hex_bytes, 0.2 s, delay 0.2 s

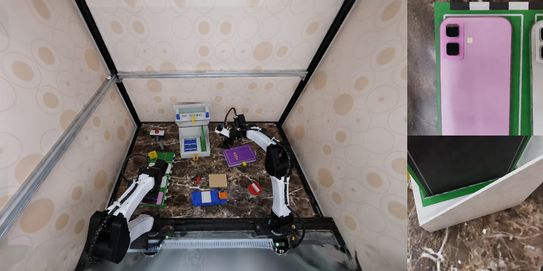R 110 771 609, -70 69 19, 22 -4 97, 94. L -274 808 279, -34 94 3, 5 -1 100, 88. Camera 887, 0 76 64, 100 0 0

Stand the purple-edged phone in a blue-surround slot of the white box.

80080080080080080000E7FE8108037EE7FB7FC125
